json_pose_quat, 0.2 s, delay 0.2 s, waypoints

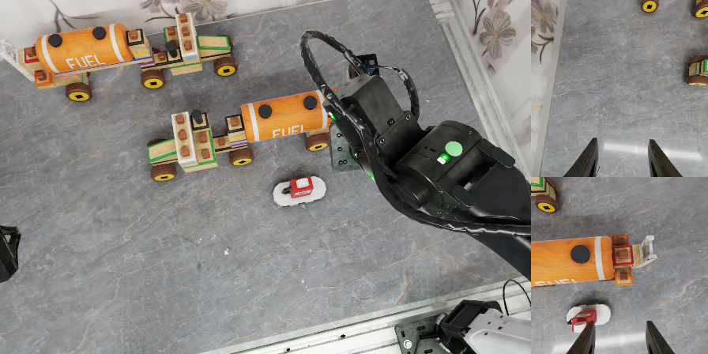R 350 -176 209, 54 -9 -84, -10 -99 4, 46. L 297 359 235, 50 5 -87, 10 -100 0, 46. Camera 162 7 759, 26 -6 -96, -22 -98 0
{"right": {"position": [0.350, -0.176, 0.209], "rotation": [0.033, 0.957, -0.042, 0.283], "gripper": 0.046}, "left": {"position": [0.297, 0.359, 0.235], "rotation": [0.012, -0.965, -0.048, -0.259], "gripper": 0.046}}

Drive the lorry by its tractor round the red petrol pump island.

{"right": {"position": [0.331, -0.246, 0.216], "rotation": [0.032, 0.964, -0.024, 0.265]}, "left": {"rotation": [0.014, -0.965, -0.046, -0.259], "gripper": 0.047}}
